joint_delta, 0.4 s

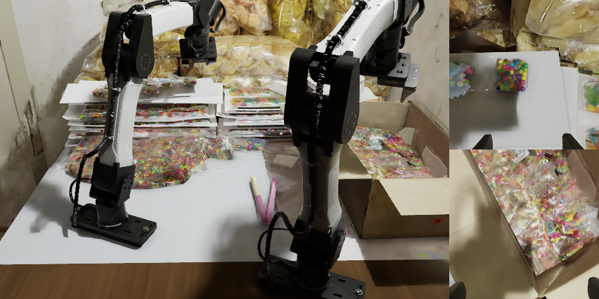R joints -13 76 98 -83 -5 -11, 275 -277 319, 48 -2 -88, -2 -100 2, 94. L joints -4 110 110 -51 -23 -29, 503 257 253, 60 34 -72, 53 -85 4, 53. Camera -629 -319 642, 81 35 -48, 40 -92 0

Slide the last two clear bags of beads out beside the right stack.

L328373167702380370501
